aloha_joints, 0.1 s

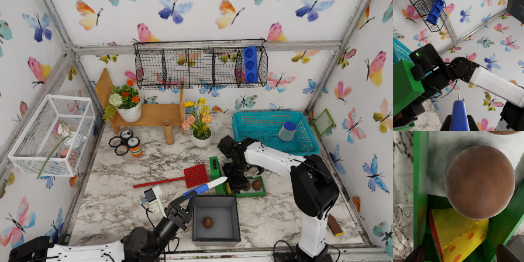R joints 38 111 81 -59 -4 112, 287 -83 49, -4 9 -100, -98 -22 2, 65. L joints -78 42 5 56 -35 -49, 152 77 255, 73 -63 26, -50 -24 83, 14. Camera -132 63 886, 65 -1 -76, -2 -100 -1
[-1.358, 0.736, 0.079, 0.986, -0.618, -0.858, 0.15, 0.658, 1.945, 1.422, -1.025, -0.078, 1.957, 0.71]

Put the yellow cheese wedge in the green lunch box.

[-1.358, 0.736, 0.079, 0.986, -0.618, -0.857, 0.00, 0.651, 1.919, 1.472, -1.098, -0.071, 1.951, 0.70]
